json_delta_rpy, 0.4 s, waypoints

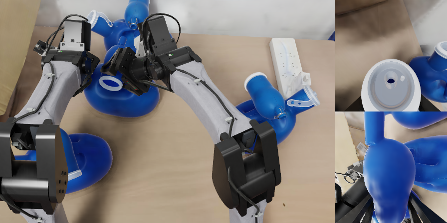R 428 125 177, 23 72 -65, -15 -63 -76, 61. L 480 230 115, 51 19 -84, 80 -46 38, 54. Camera -16 14 853, 46 -3 -89, 2 -100 5

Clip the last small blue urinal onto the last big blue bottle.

{"right": {"position": {"x": 2.3, "y": -1.9, "z": -0.5}, "rotation": {"roll": -0.1, "pitch": -0.2, "yaw": -0.2}, "grip": 0.87}, "left": {"grip": 0.87}}
